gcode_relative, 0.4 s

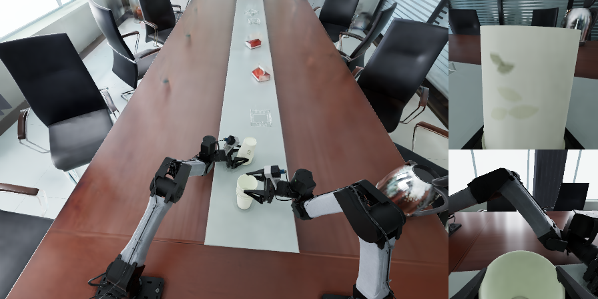R 336 -3 143, 7 100 2, 100 -7 1, 70. L 559 5 41, 24 -97 -8, -97 -24 0, 70. Camera -94 65 810, 66 4 -75, 8 -100 2

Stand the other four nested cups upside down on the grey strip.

T1 G91 G1 X0.0 Y-0.1 Z-0.6 A-0.2 B0.3 C-0.1 S68.1
T2 G91 G1 X-0.2 Y-0.6 Z0.4 A0.3 B0.6 C-0.6 S68.3
